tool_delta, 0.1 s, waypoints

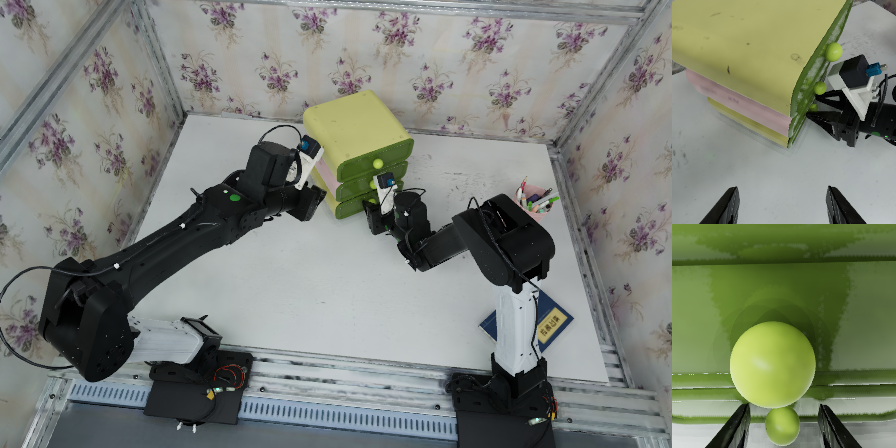R 111 823 622, -39 38 84, 91 1 42, 44. L -40 655 527, 47 59 66, 81 0 -58, 57. Camera 875, 1 83 56, 100 -2 0

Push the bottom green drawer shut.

R497499504501499498499 L499500501499499501501
